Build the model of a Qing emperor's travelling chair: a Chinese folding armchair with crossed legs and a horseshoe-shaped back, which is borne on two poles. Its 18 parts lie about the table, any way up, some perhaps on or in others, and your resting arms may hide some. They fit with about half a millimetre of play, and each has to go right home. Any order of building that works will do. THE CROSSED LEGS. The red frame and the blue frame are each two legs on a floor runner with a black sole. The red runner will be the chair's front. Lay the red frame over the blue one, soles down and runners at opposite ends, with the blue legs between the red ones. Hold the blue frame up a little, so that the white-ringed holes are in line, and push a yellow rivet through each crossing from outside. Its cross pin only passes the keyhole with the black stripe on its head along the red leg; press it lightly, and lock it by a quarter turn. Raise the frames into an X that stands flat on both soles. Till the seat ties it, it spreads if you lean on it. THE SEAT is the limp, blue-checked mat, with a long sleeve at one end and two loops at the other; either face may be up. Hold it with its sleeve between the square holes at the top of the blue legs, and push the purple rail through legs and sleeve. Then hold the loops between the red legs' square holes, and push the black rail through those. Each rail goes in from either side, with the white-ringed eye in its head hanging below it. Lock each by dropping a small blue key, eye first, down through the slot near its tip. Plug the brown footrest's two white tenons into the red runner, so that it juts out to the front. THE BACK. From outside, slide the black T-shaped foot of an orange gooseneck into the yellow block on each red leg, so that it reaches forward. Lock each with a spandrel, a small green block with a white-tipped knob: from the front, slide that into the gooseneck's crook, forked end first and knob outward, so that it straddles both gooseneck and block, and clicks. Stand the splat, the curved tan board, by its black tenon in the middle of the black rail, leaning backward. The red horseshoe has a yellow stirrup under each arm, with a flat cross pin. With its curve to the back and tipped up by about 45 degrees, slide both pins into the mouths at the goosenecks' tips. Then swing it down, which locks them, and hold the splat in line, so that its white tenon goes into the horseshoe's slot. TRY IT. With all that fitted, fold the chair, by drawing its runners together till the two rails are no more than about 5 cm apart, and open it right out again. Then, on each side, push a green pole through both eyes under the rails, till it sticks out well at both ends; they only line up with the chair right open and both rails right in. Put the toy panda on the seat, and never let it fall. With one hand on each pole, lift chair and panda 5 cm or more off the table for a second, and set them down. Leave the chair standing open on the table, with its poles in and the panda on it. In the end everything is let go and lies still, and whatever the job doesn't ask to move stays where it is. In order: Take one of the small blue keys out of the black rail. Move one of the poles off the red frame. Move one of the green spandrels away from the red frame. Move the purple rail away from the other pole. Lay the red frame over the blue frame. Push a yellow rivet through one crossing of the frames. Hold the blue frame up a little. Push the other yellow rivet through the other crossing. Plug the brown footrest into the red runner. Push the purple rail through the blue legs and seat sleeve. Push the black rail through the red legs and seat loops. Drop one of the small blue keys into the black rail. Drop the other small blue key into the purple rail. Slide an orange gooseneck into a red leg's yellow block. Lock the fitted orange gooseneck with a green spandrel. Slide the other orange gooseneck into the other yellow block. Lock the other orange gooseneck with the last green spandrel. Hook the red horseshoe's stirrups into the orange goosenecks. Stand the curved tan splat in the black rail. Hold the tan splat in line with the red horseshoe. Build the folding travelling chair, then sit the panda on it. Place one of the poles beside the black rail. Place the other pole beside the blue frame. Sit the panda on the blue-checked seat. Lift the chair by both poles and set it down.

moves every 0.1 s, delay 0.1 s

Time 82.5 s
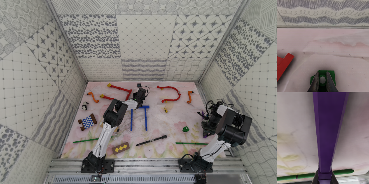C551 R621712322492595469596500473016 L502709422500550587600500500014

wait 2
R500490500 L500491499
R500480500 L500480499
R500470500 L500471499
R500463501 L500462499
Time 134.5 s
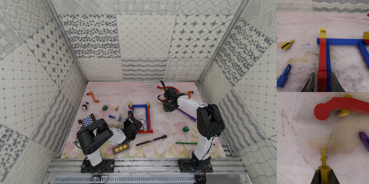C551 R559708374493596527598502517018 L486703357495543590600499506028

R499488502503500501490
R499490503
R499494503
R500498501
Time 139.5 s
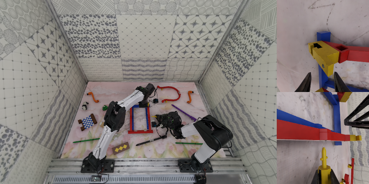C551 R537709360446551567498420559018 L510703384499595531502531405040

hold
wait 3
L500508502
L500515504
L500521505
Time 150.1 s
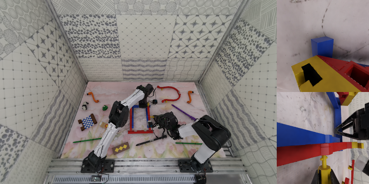C551 R532709359448552568498420560018 L510713386499599516502516401026

hold
hold
hold
hold
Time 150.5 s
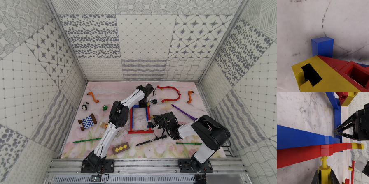C551 R531709359448552568498420560018 L510713386499599516502516401026

R499499500501500500490
R497498501
R498498501
R499499501
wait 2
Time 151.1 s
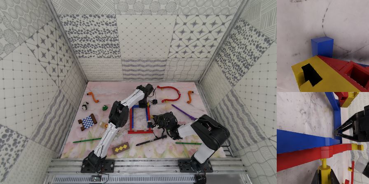C551 R531709359447552568498420560018 L510713386499599516502516401026

hold
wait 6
R499499501
R497499501
R496498501
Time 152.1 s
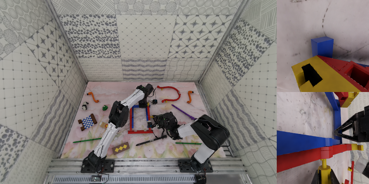C551 R531709359448551568498420559018 L510713386499599516502516401026

R496498502
R495498502
R493498502
R492498501
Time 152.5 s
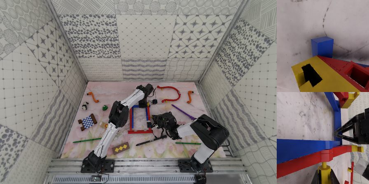C551 R529709360448551568498419559018 L510713386499599516502516401026

R492499501
R494499500
R495499500
R496499499
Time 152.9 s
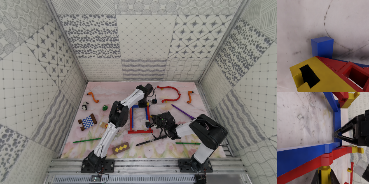C551 R528709360449551569498419559018 L509713386498599516502516401026

R497499499
R497499499
R497499499
R497499499
R498499499
R498499499
hold
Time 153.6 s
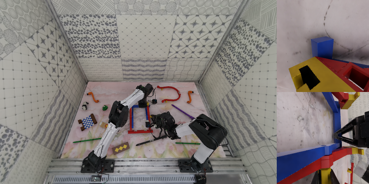C551 R527709360449551569498419559018 L510713386499599516502516401026

hold
R496499500501499500490
R493499500
R491499500
R491499500501499501490
R493500500
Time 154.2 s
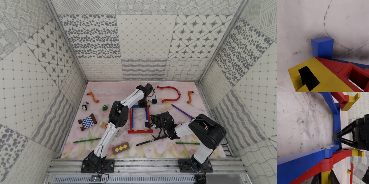C551 R526709360449551569498419559018 L509713386499599516502516401026

R494499499 L502501499
R495499499 L502501498
R495499499 L503501498
R495499499 L503501498
R495499499 L502501498
R495499499 L502501498
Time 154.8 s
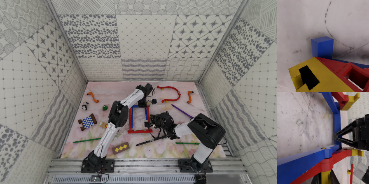C551 R525709360449551569498419559018 L509713387498599516502516401026

R496499498 L503501498
R496499498 L503501498
R496499498 L503501498
R496499499 L503501498
R497499499 L503501498
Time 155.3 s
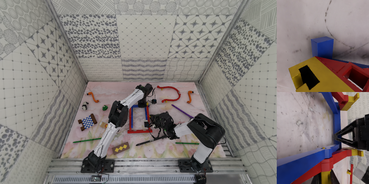C551 R525709360449551569499419558018 L508713387498599516502516401026

R497499499 L503501498
R498499499 L503501498
R498499499 L503501498
R498499499 L503501499
R498499499 L503501499
R498499499 L503501499
R498499499 L503501499
R498499499 L503501499
R498499499 L503501499
R498499499 L503501499
R498499499 L503501499500500498516
R498499499 L502501499500500498516
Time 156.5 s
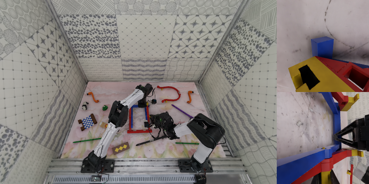C551 R525709360448550569498419558018 L508713387498599516502516401027

L502500499500500499514
R503499502 L494498503
R503498503 L493497504
R503498503 L493497504
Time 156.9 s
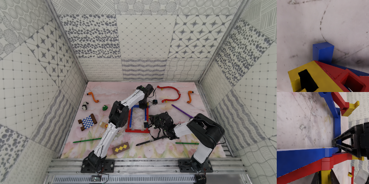C551 R524709359447551568498419559018 L511714385500599515503515401041

R503498502 L494486502
R503498502 L494475500
R502498502 L495465499
R503499502 L494459496
R503499502 L479464492500492501500
R504500502 L464471489498485501500
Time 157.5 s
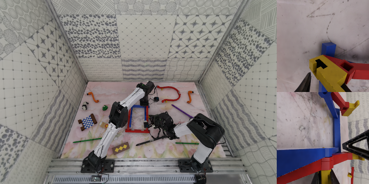C551 R523709360446550567498419559018 L514704386504598519503519402041

R504500502 L452477489497478500500
R503500502 L450479497499475498500
R503500502 L447483501499473498500
R503500502 L447485502499472498500
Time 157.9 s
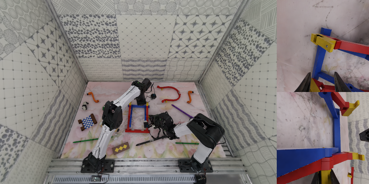C551 R523709360446550567498419559018 L505694382506598519520517403041

R503500502 L450486500499473498500
R503500502 L451488498499473498500
R503500502 L451493498499473497500
R503500501 L451497498499473497500
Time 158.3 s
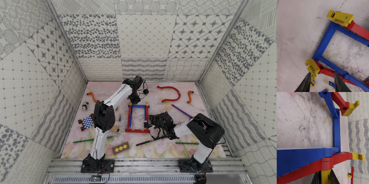C551 R523709360446550567498419559018 L495688381507598520541515410041

R503500502 L451505498498473497500
R503500501 L452509499499473497500
R503500501 L452516499499473497500
R503500501 L452519499499473497500
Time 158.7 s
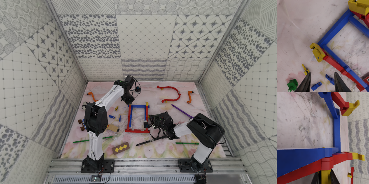C551 R523709360446550567498419559018 L482687379509597521565510425041

R503500501 L453523500500473496500
R502500501 L453526501501473496500
R502500501 L456527501501474496500
L460524503501477497500
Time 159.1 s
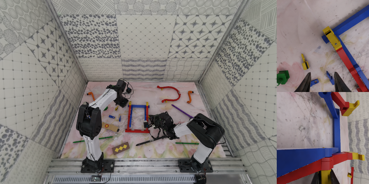C551 R523709360446550567498419559018 L470693377510597523582505443041

R502500501 L465520504501480498500
L474513504501486500500
L476512502501488501500
L476511500500489501500
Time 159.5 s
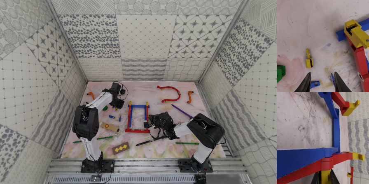C551 R523708360446550568498419558018 L464698378512596526590501457041

L474513498499489501500
R501502499 L473513498498489502500
L475512498498491502500
R501502499 L477511497498491502500
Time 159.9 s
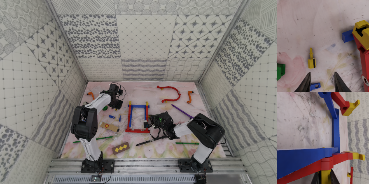C551 R523708360446550568498419558018 L461700378512595528593499464041

L477511497498492502500
L477511496498492503500
R501502500 L479510497498493503500
R501502500 L481509496498494504500
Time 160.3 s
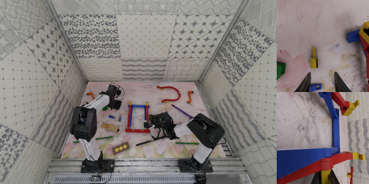C551 R523708360446550568498419558018 L459701378513595529595497468041

R501502500 L482508497497495504500
L483507496497496504500
R501502500 L483507496497496504500
L483507496497496504500
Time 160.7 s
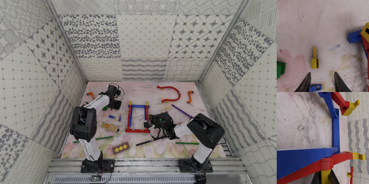C551 R523708360446550568498419558018 L458702379513595530595497470041

L485507496497497504500
L489506496497498504500
L493505496498499503500
L496504496498500503500
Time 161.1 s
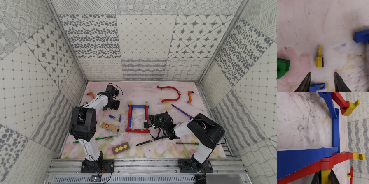C551 R523708360446550568498419558018 L455702378511595529596498472041

L498504497
L499502499
hold
hold
